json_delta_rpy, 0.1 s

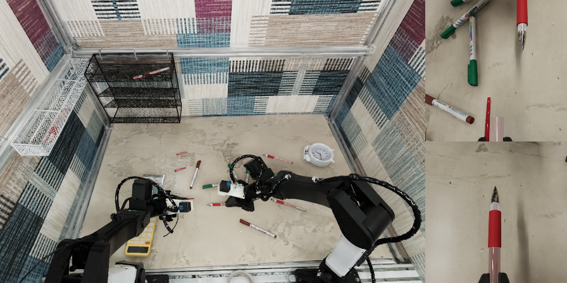R 252 -5 61, -2 71 -71, 100 -2 -5, 8. L 263 165 69, 44 -69 -58, -82 -5 -57, 12. Camera -113 56 880, 63 -1 -78, -3 -100 -1

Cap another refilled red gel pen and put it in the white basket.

{"right": {"position": {"x": -1.0, "y": 2.7, "z": 0.1}, "rotation": {"roll": -0.1, "pitch": 0.0, "yaw": 0.2}, "grip": 0.00}, "left": {"position": {"x": -0.4, "y": -0.5, "z": 0.2}, "rotation": {"roll": 0.1, "pitch": -0.4, "yaw": -0.4}, "grip": 0.00}}
